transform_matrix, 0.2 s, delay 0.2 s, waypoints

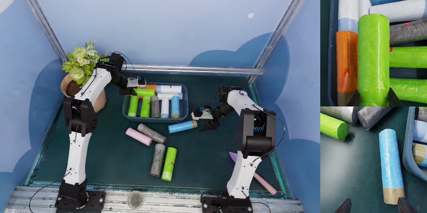R 344 -203 88, -14 62 -77, 97 23 1, 62. L 515 127 115, 19 -50 -85, -98 0 -22, 34. Camera -96 -42 870, 56 4 -82, 5 -100 -1
right matrix: -0.181 0.974 -0.136 0.344 0.748 0.226 0.624 -0.203 0.638 0.011 -0.770 0.088; gripper: 0.062
left matrix: -0.109 -0.976 0.187 0.515 -0.866 0.001 -0.500 0.127 0.488 -0.217 -0.845 0.115; gripper: 0.034

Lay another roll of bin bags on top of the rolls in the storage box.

right matrix: -0.220 0.960 -0.172 0.371 0.738 0.279 0.614 -0.170 0.638 0.008 -0.770 0.023
left matrix: -0.133 -0.962 0.237 0.525 -0.864 -0.005 -0.503 0.127 0.485 -0.272 -0.831 0.077; gripper: 0.028
